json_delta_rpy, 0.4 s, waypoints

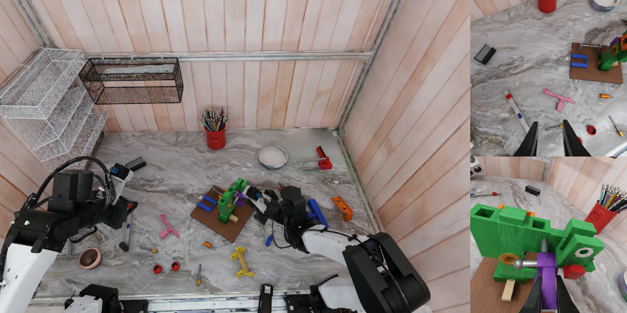R 304 -101 125, 60 73 -31, 80 -54 27, 13. L 230 231 241, 60 -31 -74, -46 -89 0, 24. Camera -115 -55 858, 63 -1 -77, -3 -100 -1

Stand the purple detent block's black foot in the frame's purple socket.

{"right": {"position": {"x": 10.1, "y": -4.6, "z": -4.7}, "rotation": {"roll": 8.5, "pitch": 12.9, "yaw": 0.7}, "grip": 0.00}, "left": {"position": {"x": 0.0, "y": 0.0, "z": 0.3}}}
